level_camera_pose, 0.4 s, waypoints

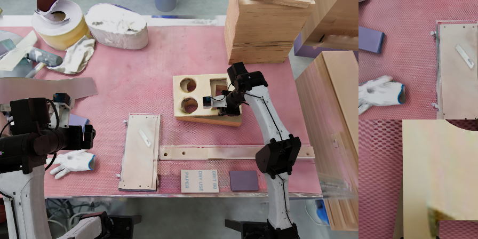R 177 833 375, -31 95 -3, -5 1 100, 24. L -302 624 210, 3 89 45, 100 -2 -4, 95. Camera 917, 1 93 38, 100 -1 0
R544708344469595497495501600024 L424656303503589545600498496095

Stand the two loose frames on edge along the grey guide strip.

R545705346465594501494497600000
